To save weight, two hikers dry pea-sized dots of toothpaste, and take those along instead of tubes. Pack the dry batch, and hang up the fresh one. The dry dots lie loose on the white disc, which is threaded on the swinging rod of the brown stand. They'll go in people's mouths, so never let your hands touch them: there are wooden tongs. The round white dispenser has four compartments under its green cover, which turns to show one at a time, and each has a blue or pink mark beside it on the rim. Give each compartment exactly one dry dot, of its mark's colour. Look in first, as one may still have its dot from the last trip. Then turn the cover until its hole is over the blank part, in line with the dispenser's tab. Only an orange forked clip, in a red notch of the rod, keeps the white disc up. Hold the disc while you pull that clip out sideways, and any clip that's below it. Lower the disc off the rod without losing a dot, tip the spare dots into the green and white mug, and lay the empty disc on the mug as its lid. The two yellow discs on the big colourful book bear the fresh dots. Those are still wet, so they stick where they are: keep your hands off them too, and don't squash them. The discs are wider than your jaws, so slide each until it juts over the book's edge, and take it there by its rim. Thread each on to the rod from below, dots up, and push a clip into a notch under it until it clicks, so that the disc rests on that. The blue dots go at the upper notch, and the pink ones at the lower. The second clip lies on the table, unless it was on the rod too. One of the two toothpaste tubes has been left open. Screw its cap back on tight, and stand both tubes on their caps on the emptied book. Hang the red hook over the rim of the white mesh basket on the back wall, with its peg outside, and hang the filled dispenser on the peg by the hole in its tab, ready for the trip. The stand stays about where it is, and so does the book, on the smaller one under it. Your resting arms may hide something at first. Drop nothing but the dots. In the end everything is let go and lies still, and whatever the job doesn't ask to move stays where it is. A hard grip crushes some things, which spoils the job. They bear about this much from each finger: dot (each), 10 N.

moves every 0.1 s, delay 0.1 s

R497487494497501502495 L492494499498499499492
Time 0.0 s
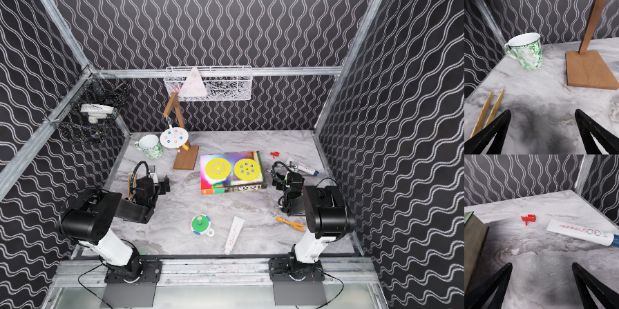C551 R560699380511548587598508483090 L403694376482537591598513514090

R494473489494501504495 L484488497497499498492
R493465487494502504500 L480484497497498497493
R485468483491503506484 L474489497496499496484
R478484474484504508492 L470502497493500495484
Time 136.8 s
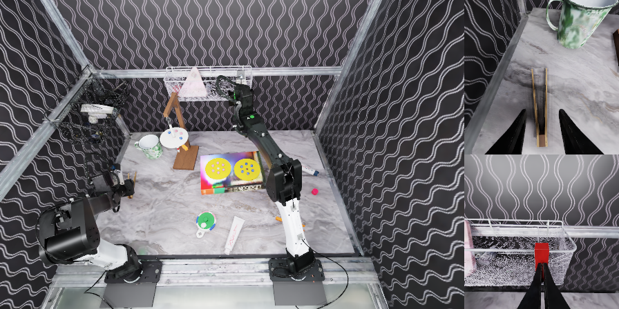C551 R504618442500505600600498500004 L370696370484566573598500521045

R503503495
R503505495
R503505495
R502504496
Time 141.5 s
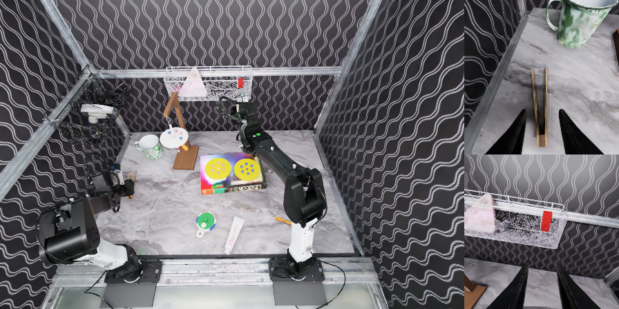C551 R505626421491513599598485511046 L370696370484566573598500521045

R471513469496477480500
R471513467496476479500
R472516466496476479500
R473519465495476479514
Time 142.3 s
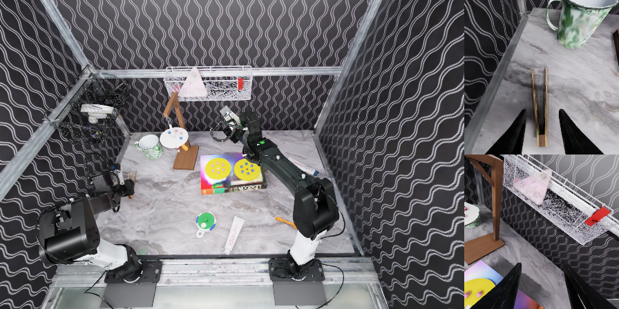C551 R494636405463531588575454548063 L370696370484566573598500521045

R477526460495475479500
R477527460494475479514
R477526460494475479514
R478527459494475480507
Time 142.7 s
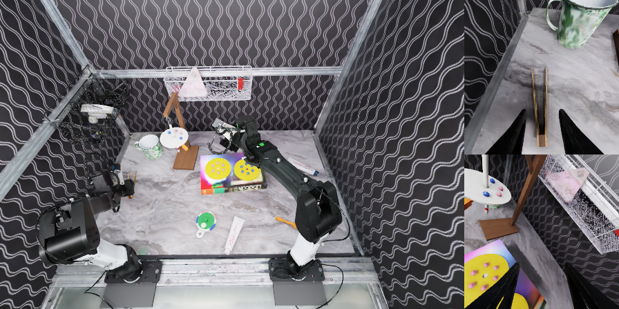C551 R489643397454544577554444563072 L370696370484566573598500521045

R479525459495475480500
R481522459495475481500
R481521458495475481500
R482519459496475481514
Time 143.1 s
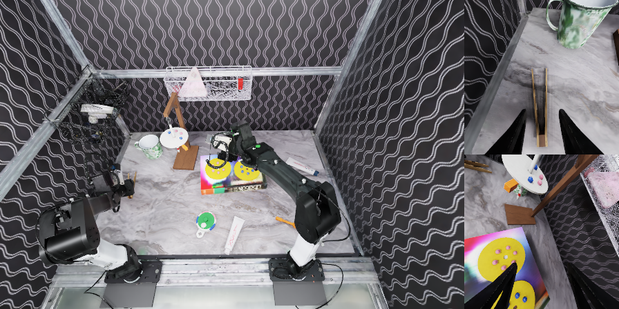C551 R484652387450558564527440575076 L370696370484566573598500521045

R481518459496475482514
R482521460495475482508
R483525460494476481500
R484530461493476481500
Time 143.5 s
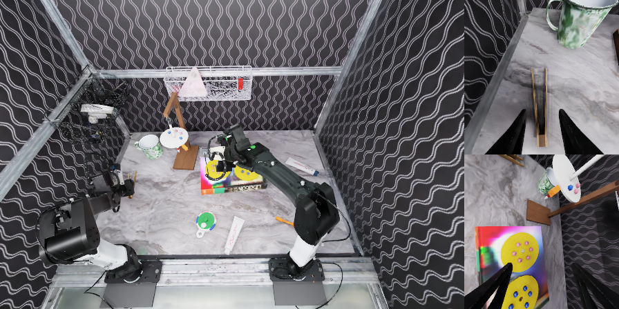C551 R479656377449568552500439579089 L370696370484566573598500521045

R485535461492476480500
R486536460491476479500
R487534460492476479500
R489532460492476480500
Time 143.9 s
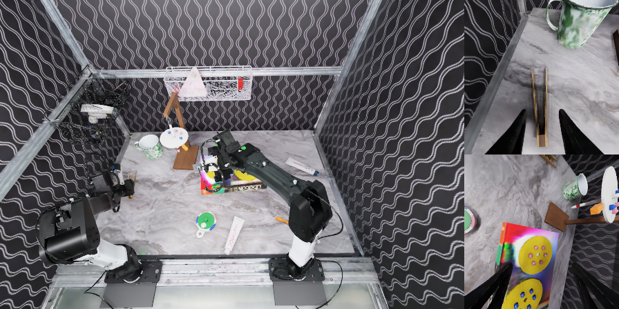C551 R474663368453579539473445579090 L370696370484566573598500521045

R492533461493477479500
R494533462493477479500
R494533461493477478500
R495533461492477478500
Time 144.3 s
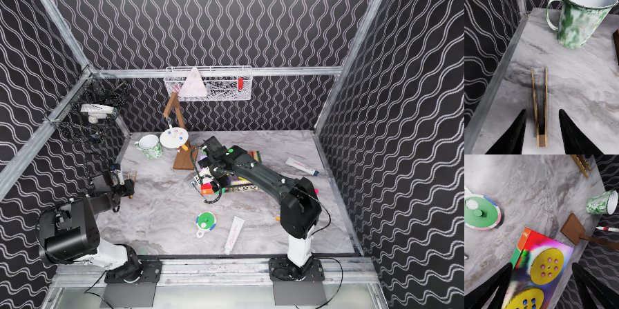C551 R469671358461588526448455573090 L370696370484566573598500521045

R496532461492478478500
R498532461492478478500
R500533461492478477500
R501532462493478477500
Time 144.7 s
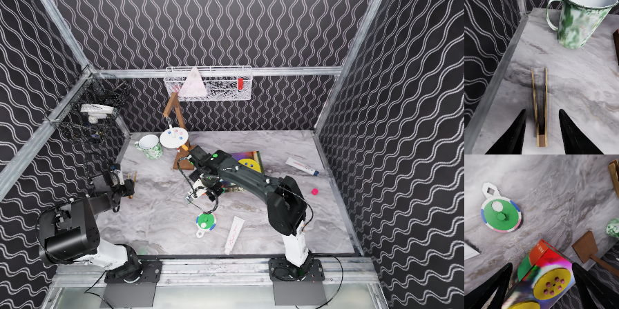C551 R465679349473595516427469561090 L370696370484566573598500521045

R503531462493478477500
R505531464493479478500
R507528468493481480500
R509524474493485483500
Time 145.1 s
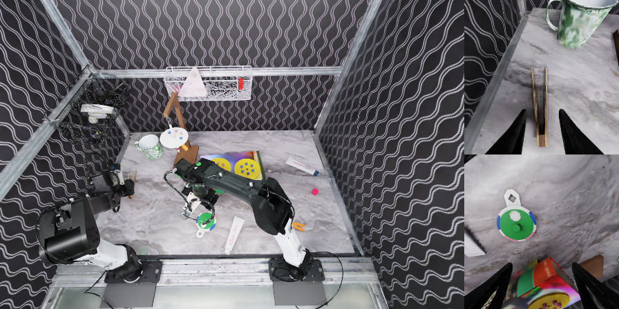C551 R461687340487599510412484545090 L370696370484566573598500521045

R510522481494490487500
R511520486494493490500
R510519488495495492500
R510520488495496492500
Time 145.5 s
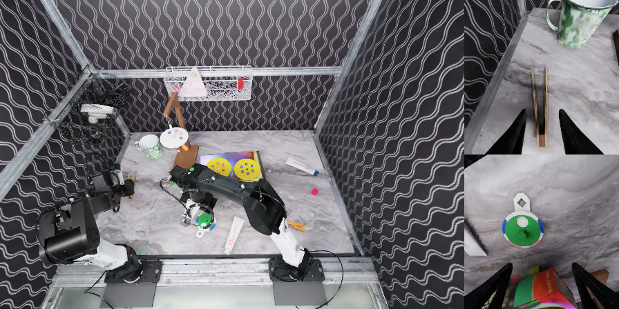C551 R461691337493599508408491538090 L370696370484566573598500521045

R510522487495496492500
R509523487495496492500
R508523487494496493500
R508522488494496493500
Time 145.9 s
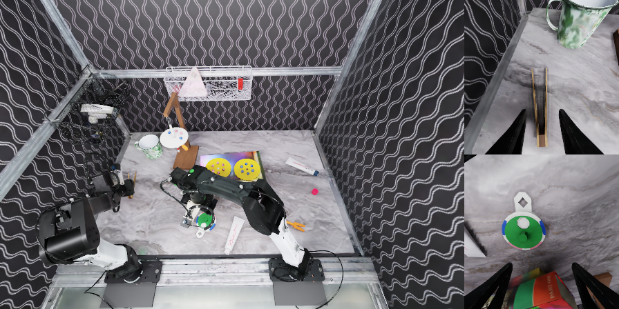C551 R461693337495600508408492537090 L370696370484566573598500521045

R508519488495497493500
R508516488495497494500
R509514488495497494500
R509513487494497494500
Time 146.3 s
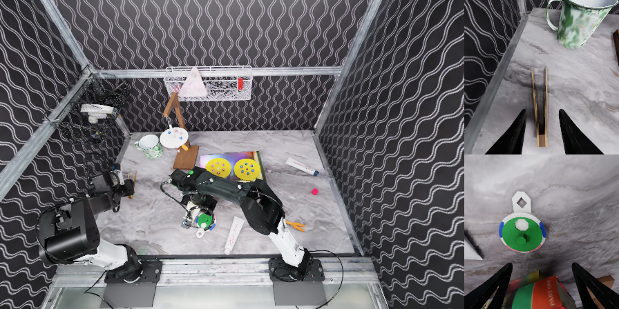C551 R461696337495600508407493537090 L370696370484566573598500521045

R509512487494497494500
R509512487494497494500
R509511488495497494500
R508508489495498495500
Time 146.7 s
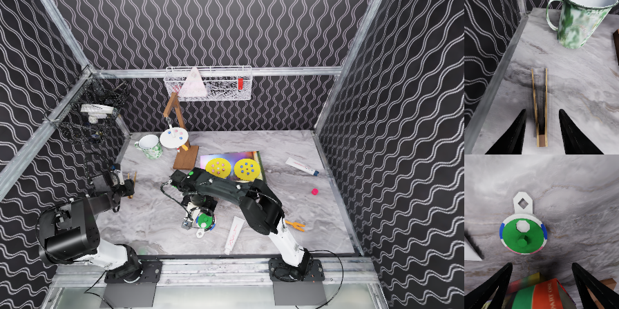C551 R462697336497600507407495536090 L370696370484566573598500521045

R505503493496499497500
R503500496
R501499498
hold
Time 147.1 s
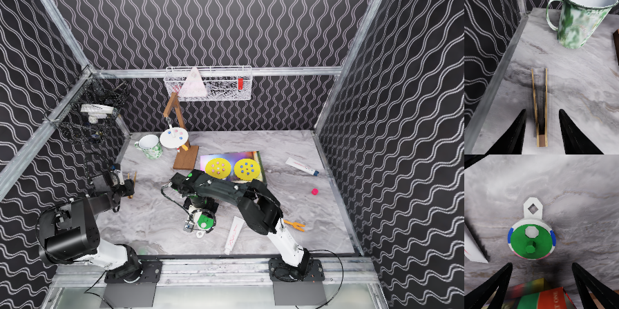C551 R463699334501600503406500534090 L370696370484566573598500521045

hold
R499499502
R499499502
R499499502
R499499502
R499499502
R499499502
R499499502
R508509502501504501500
R517519501501507500500
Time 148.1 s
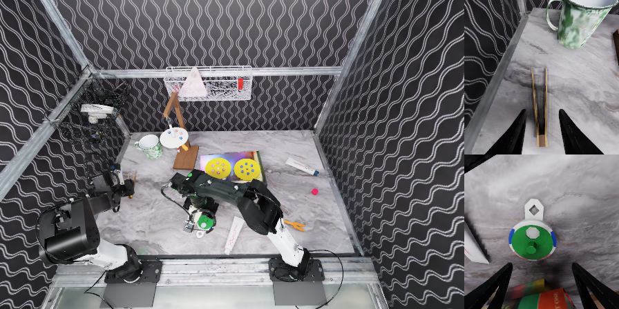C551 R464699333501600503406500534090 L370696370484566573598500521045

R517518500501506500500
R509513505503506503500
R502510508504505505500
R502511507503504504500
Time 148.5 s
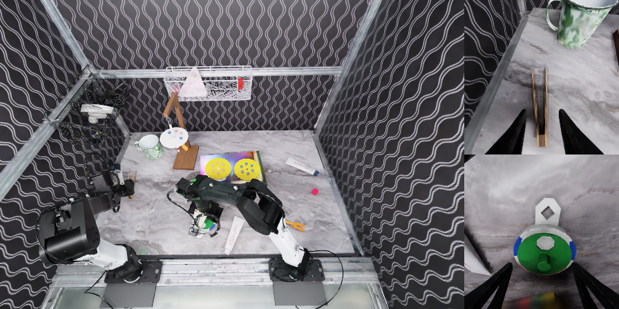C551 R468706332503600501407503537090 L370696370484566573598500521045

R500512502503504502500
R497507497502503502500
R495504494502503501500
R495503493502503501500
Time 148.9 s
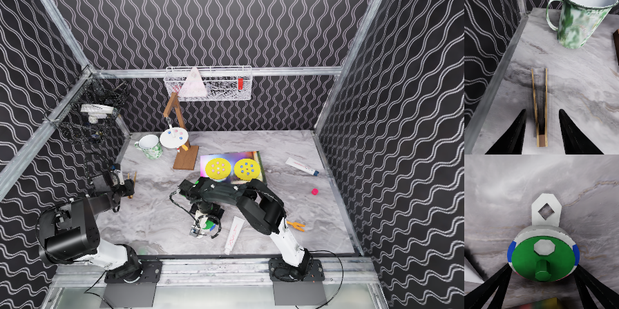C551 R469709332502600502408501539090 L370696370484566573598500521045

R494502491
R495502490
R496501490
R497501491
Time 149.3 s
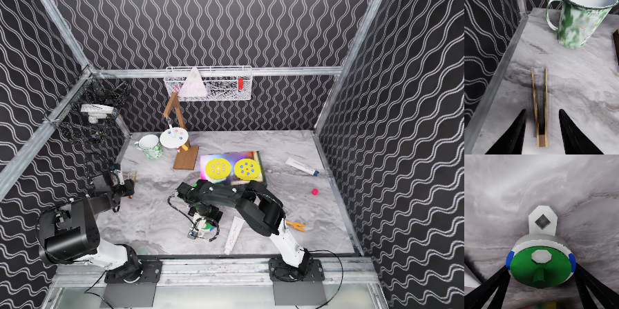C551 R467710330501600502408500540090 L370696370484566573598500521045

R498501493
R499500496
R499500498
hold
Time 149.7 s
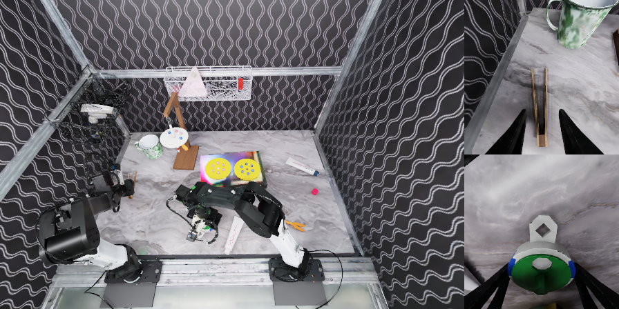C551 R466710328501600502408500540090 L370696370484566573598500521045

hold
hold
hold
R500498500
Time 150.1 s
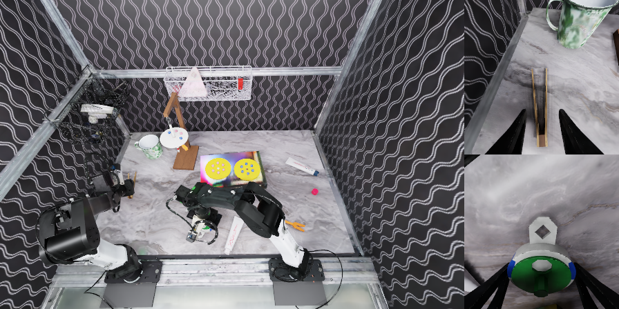C551 R466711327501600502409500541090 L370696370484566573598500521045

R500497501
R500497501
R500497501
R500497502
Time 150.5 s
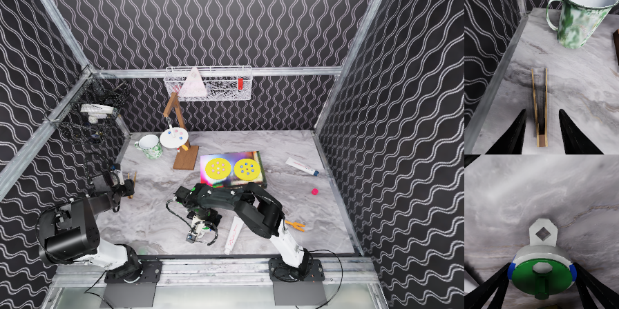C551 R466711327501600503409500541090 L370696370484566573598500521045

R500497501
R500497501
R500497501
R500497500
